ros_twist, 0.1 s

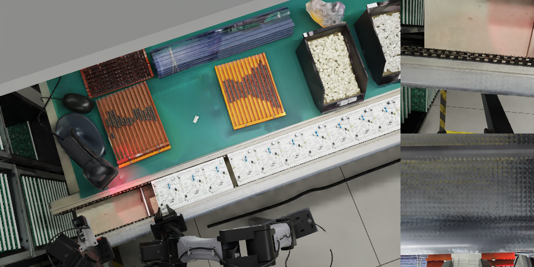R 185 109 21, 69 2 -72, 0 100 3, 23. L 142 320 104, 17 2 -99, 9 -100 0, 30. Camera 149 -5 1337, 18 -6 -98, -33 -94 0

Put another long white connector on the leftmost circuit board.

right_twist: {linear: {x: 0.000, y: 0.000, z: 0.000}, angular: {x: 0.00, y: 0.00, z: 0.00}}
right_gripper: {position: 0.018}
left_twist: {linear: {x: 0.000, y: 0.000, z: 0.000}, angular: {x: 0.00, y: 0.00, z: 0.00}}
left_gripper: {position: 0.030}
